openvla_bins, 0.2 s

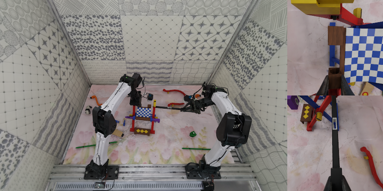R 285 96 849, -70 38 60, 11 -78 62, 16. L -31 62 858, 27 59 76, -9 80 -59, 20. Camera 881, 0 -64 -77

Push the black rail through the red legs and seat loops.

125 128 129 128 128 128 0 128 128 126 127 129 127 0
